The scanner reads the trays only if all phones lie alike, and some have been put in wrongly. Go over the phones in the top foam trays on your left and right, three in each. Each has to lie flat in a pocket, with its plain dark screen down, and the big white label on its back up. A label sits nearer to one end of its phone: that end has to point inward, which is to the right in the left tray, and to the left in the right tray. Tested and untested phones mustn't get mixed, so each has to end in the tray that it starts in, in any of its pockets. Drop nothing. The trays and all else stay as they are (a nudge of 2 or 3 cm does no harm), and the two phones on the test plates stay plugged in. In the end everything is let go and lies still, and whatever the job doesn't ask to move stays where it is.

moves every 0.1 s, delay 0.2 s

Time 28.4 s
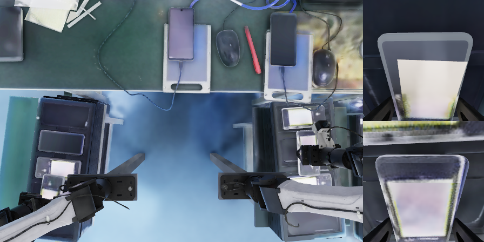C588 R620706228500600499600500509080 L385713186498600500401498515079

R503501504502497499490 L505502499
R503500503502498499490 L504500499
R503500503 L505500499
R502500503 L505500500
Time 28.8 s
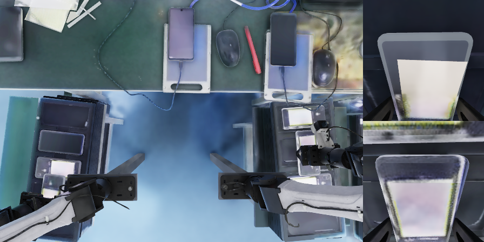C588 R620707228500600500599500510080 L386714187499600500401498514079

R502500503 L504500500
R501500502 L502500500
R501500502
hold
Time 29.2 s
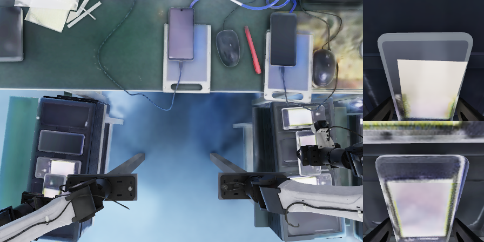C588 R621707228501600500599499511080 L387714187499600501401499512079

hold
hold
R500500501501500500514 L500499499500500500514
R500500501501500500513 L500499499500500500514
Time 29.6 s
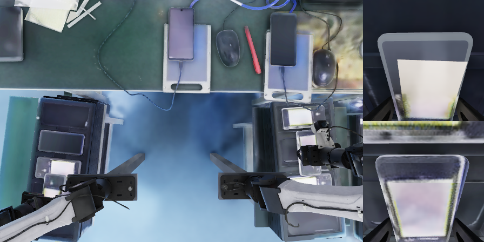C588 R621707228501600500599499511080 L387714187499600501401499512079

R500500501501500500510 L500499499500500500511
hold
hold
hold
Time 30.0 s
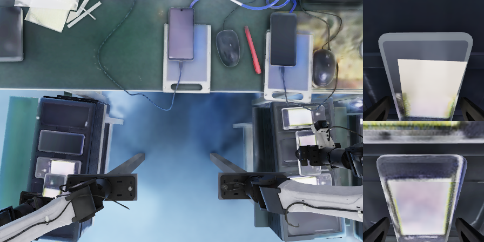C588 R621707228501600500599499511091 L387714187499600501401499512092

R499490501 L500489500
R499480500 L500479500
R499476500 L500476500
R499473500 L503477501
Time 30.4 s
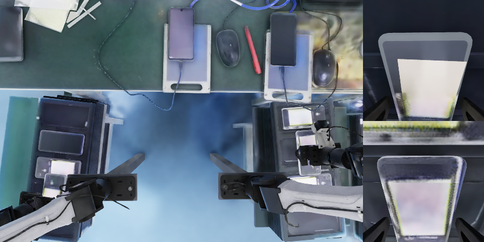C588 R622706229501600501599499511091 L385711186497600500401497512092

R498480499499523501500 L508487503501523497500
R494487498499545503500 L511493503500546495500
R493491498499564503500 L509496503500564496500
R494491498500575502500 L507496502500574497500
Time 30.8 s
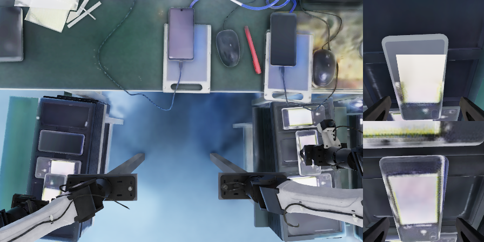C588 R622702229502600501600498491091 L385708186497600500406497533092

R496491499500580501500 L505496501500579498500
R496491499500582501500 L504496501500582498500
R497491499500584501500 L504496501500583498500
R497491499500584501500 L503496501500584499500
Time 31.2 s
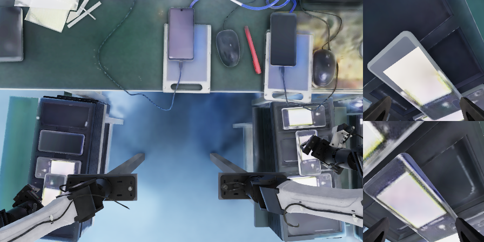C588 R622702230502600500575498434091 L385708187498600502443498582092

R497491499499585501500 L502496500500584499500
R497491499499585501500 L502496500500584499500
R497491499499585501500 L502496500500584499500
R498491499499585500500 L501496500500584499500
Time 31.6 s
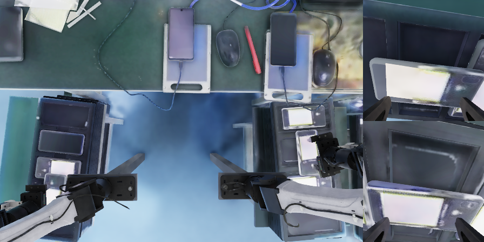C588 R622702230501600499508498400091 L385708187499600503517498598092

R499491498499585500500 L501496500500584499500
R499491498498585500500 L501496500500584499500
R499491498498585500500 L501496500499584499500
R499491498498585500500 L501496500499584499500
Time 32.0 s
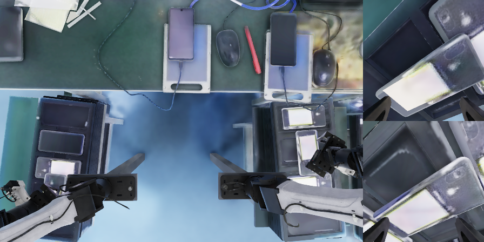C588 R623702230499600499435498424091 L385708187500600502582498558092

R499495498498563500500 L501500501500562499500
R499498498498540500500 L501503501500539499500
R499501498498522500500 L501506501500521499500
R499504497498512500500 L501509502500512499500
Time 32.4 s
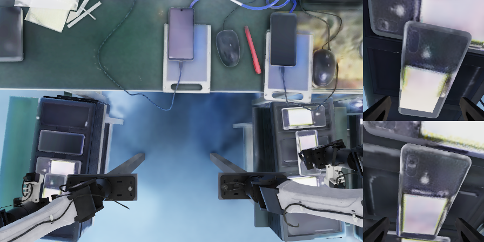C588 R623702230498600500403498478091 L386708187502600501600498499092

R499507497498507500500 L501511502500507499500
R499510497498505500500 L502513503501505498500
R498508497498504500500 L502511503501504499500
R498505497498504500500 L501508503500503499500
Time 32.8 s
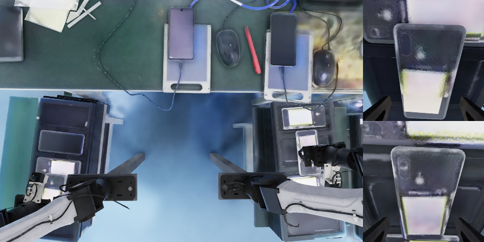C588 R623704230498600500401498485091 L386710187502600501600498491092

R498502497498504500500 L500505502500503499500
R496502496498503501500 L501505502500503499500
R496502496498503501500 L502505503501503498500
R496502496498503501500 L502505503501503498500
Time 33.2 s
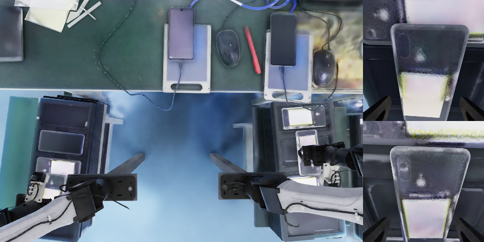C588 R624704230499600500401499486091 L385710187501600501600499491092

R496502496498503501500 L502504503
R496502496498502501500
R496502496
R496502496 L498499499
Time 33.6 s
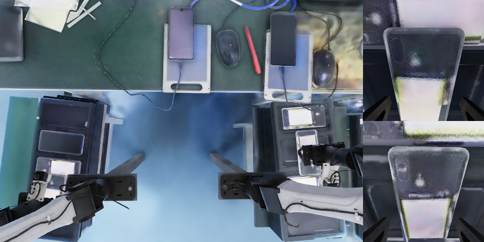C588 R624704230498600500401498488091 L387712188503600501599497489092

R497501497 L498499499
R497501497 L498499499
R499501497
R499500498
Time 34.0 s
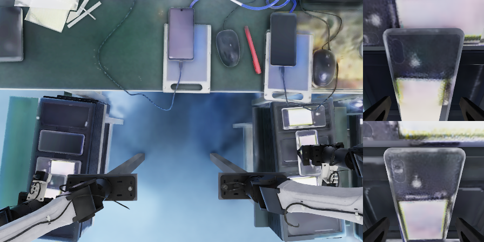C588 R623704230498600500401498489091 L386712188503600501599498488092

hold
hold
hold
hold
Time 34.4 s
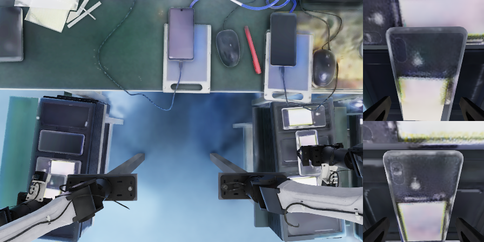C588 R623705230498600499401498489091 L386712188502600501599498488092

R500503500 L501503501
R500506499 L502506501
R500508499 L502509501
R501509499 L500509501
R502508499 L497508500
R503505499 L494505500499499503500
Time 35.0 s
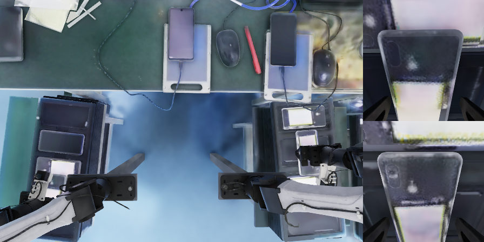C588 R622707229496600498401496489091 L388714188505600502599495488092

R503502500 L494502499499499503500
R503501500 L494501499499499503500
R503500500 L495501500
R502500500 L495501500
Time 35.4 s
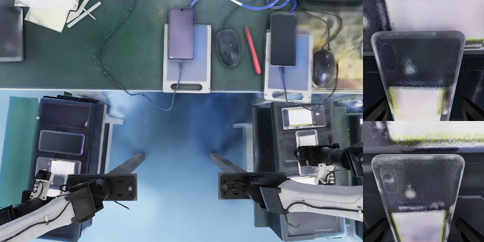C588 R622708229497600498401497489091 L387715188505600502599496488092

L497501500
hold
hold
L502500501
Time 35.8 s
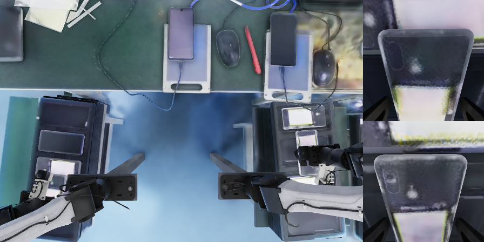C588 R623708229498600499401497489091 L385715188502600501599498488092

L503500501
L504501501
L504501501
L504501501
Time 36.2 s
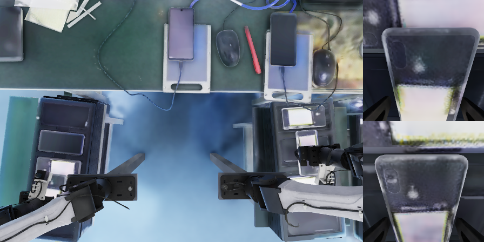C588 R623708229498600499401498489091 L385715188502600501599499489092

L503500501
L502500501
hold
hold
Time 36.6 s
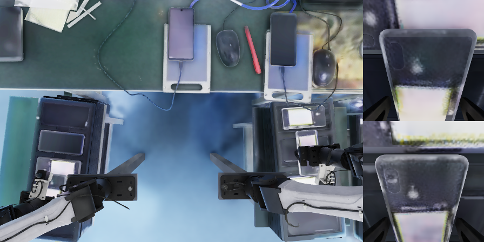C588 R623708229498600499401498489091 L386715188502600501599498489092

R500500500500500500475 L501500500500501499475
R500500500500500500475 L501500500500501500475
R500500500500500500486 L501500500500501500486
R500500500500500500487 L501500500500501500488
R500500500500500500487 L501500500500500500488
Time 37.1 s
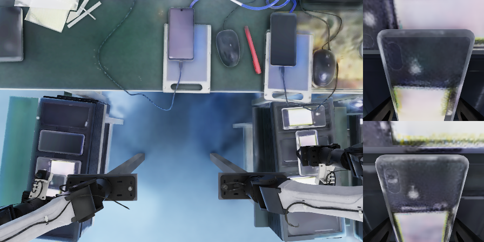C588 R623708229498600499401498489080 L386715188502600501599498489079

R500500500500500500487 L501500500500500500488
R500494500 L501493500
R500487500 L501487500
R500484503 L501483500
R499481505 L501480499
R500482505500477500490 L497482498500478501490
R501484504500455500490 L497486498500455501490
R501487504500436499490 L498490498500436500490
R502487505500426499490 L498490498500426500490
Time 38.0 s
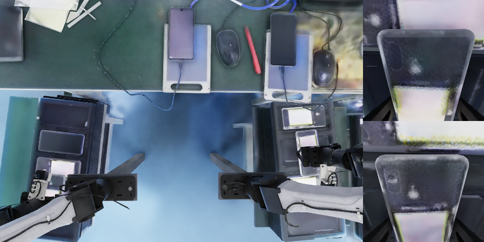C588 R622706229497600498405496468080 L387712188503600501599497510080

R503487505501421499490 L497490497500421501490
R503487505501418499490 L495490497499418501490
R503487505501417498490 L494490497499417502490
R504487505501417498490 L494490497499416502490
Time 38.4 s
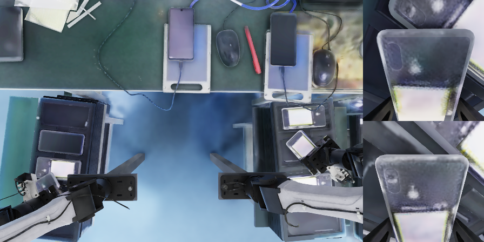C588 R621706229498600497451496413079 L388712188503600502568496573080

R504490505501439498490 L494493496499438502490
R504494505501461498490 L494496497499461502490
R503497506501479498490 L494499497500479502490
R503499506501489498490 L494501497500488502490
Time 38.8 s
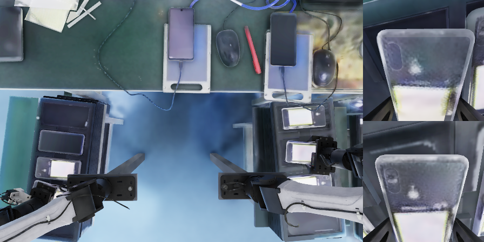C588 R621706229499600497504497400080 L388712188502600502520497598080

R504500506501494498490 L494503496500493502490
R504502506501496498490 L493504497500496502490
R504502506501497498490 L491502496499497503490
R504501506501498498490 L489500495499497504490
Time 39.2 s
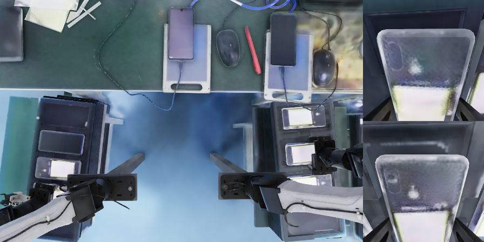C588 R621706229499600497510498400080 L389713188504600503515497599079

R504500506 L488499494499497505490
R504499506 L488498494499497505490
R504499506 L489498495499498504490
R504499505 L491498496499498504490
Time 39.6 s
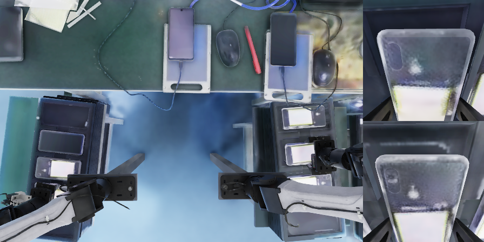C588 R621707229499600497510498401080 L388714188503600502514497599079

R503499505 L492498497499499503490
R503499503 L493498497
R502499502 L495498498
R502499501 L496498498
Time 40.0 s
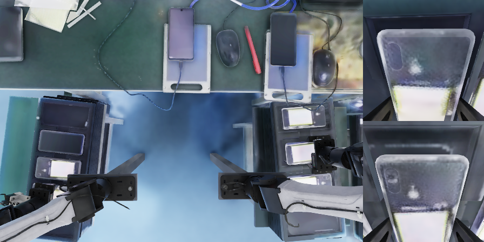C588 R621707230500600498511498401080 L387714188502600502513498599079

R502499501 L496498498
L496499498
L496499499
L496499499
L497499499
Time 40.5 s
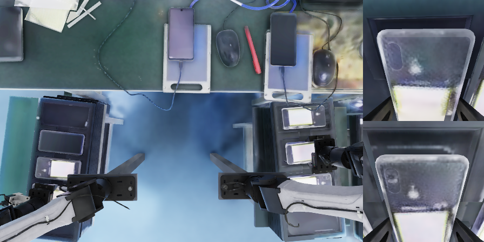C588 R621707230501600498511498401080 L387714188501600502513498599079

hold
hold
hold
hold
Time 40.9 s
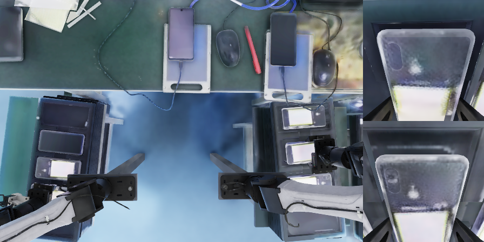C588 R621707230501600498511498401080 L386714187500600502513498599079

R501502501 L500502500
R501505501 L500505500
R501508501 L501508500
R500510501 L502511500501499500490
R499510501 L504513501
R500507501 L506511501
R500505501 L505508502
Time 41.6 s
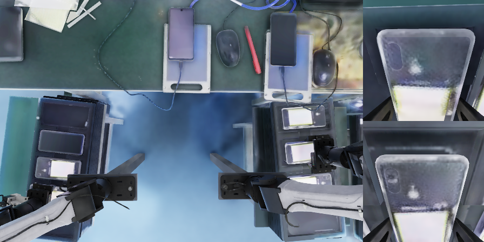C588 R621708230501600498511498401080 L385715187499600501512499599079

R500503501 L504506502
R499503500 L504506503
R498503500 L505506503
R498503500 L505506503
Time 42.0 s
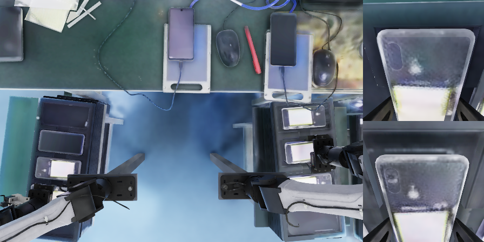C588 R622709230501600498511498401080 L385715187498600501512499599079

R498503500 L505505503
R499502500 L503503502
L501501502
hold
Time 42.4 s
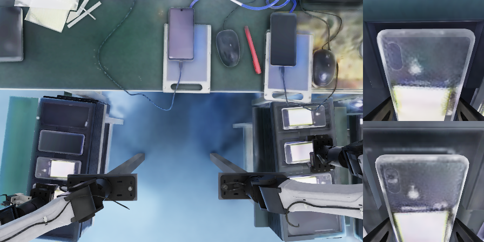C588 R621710230501600498511498401080 L386717187500600502512498599079

hold
hold
hold
R500500500500501500514 L501500500500500499514
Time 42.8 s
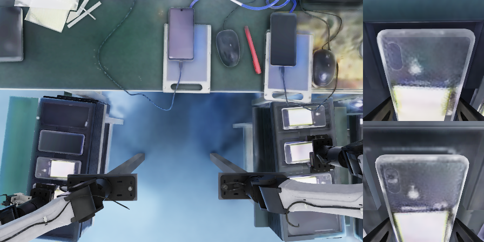C588 R621710230501600498511498401080 L386717187500600502512498599079

R499500500500501500513 L501500500500500499514
R499500500500501500510 L501500500500500499511
hold
L502500501
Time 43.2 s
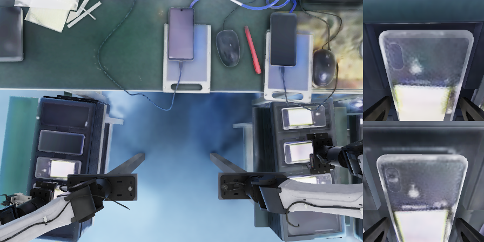C588 R621710230501600498511498401091 L386717187499600502512498599092

L502500501
R499491500 L502491501
R499482500 L502483501
R499467500 L503468501
R499453499 L499454500
R497446500501499503500 L500459508
R494446499502497506500 L505473519
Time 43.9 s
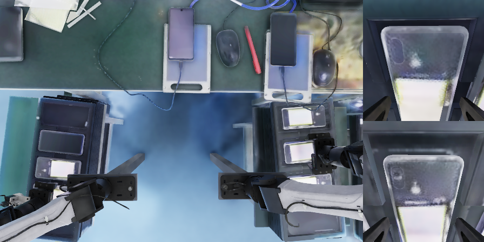C588 R622704231503600499512498401091 L385711187499600502512498599092

R490447499503496509500 L512486528501500496500
R487458497503496510500 L514492527501500496500
R483458498503495510500 L514492526
R481455500504494511500 L511492525
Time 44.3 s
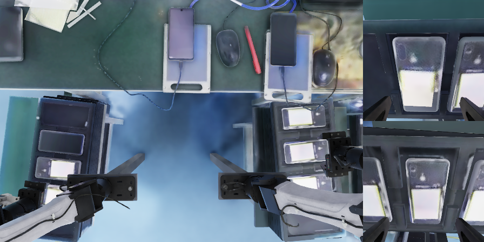C588 R624689232501600501514501401091 L385705193499600502512498599092

R480448503505493511500 L510492528
R484455503505495508500 L509493523
R479457507505495509500 L509494522
R473459511505494510500 L509495524
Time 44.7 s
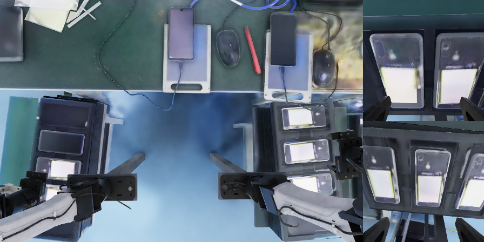C588 R622677234496600505518506402091 L386704200500600502512498599092

R471454517505493510500 L510495528
R476460516505494508500 L508494522
R473463519506494509500 L508495525
R469466521506494511500 L508495529
